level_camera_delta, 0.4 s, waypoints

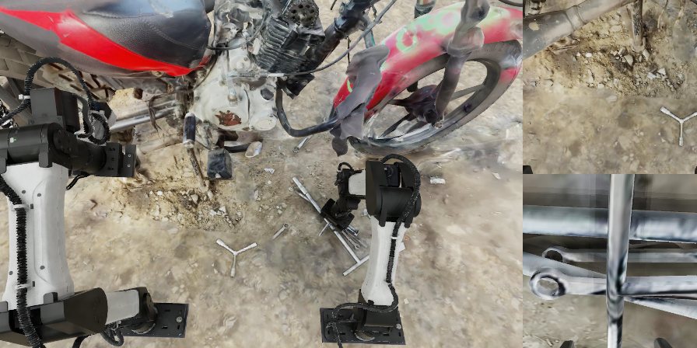R 259 1001 415, -20 98 -8, 77 10 -63, 45. L -316 558 374, 4 88 48, 100 -2 -4, 94. Camera 1048, 2 85 53, 100 -2 0

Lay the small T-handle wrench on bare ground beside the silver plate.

R500514502500501501499
